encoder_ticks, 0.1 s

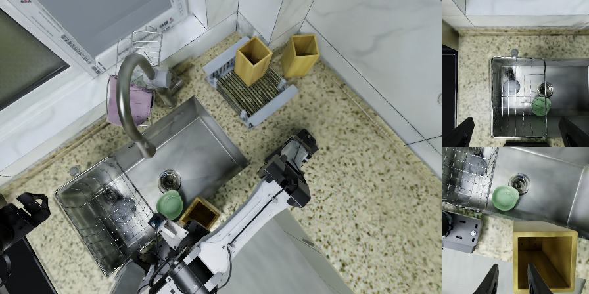R joints 96 126 125 -87 20 80, 14 125 173, 33 8 -94, 26 -97 1, 34. L joints 13 76 97 -85 6 12, 270 357 317, 45 1 -89, 0 -100 -1, 95. Camera 39 -16 822, 16 -12 -98, -61 -79 0
3139,3481,3474,1062,2275,2959,34,2200,2918,3157,1086,2112,2181,95

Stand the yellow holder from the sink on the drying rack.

3139,3474,3442,1091,2276,2958,35,2200,2918,3157,1086,2112,2181,95
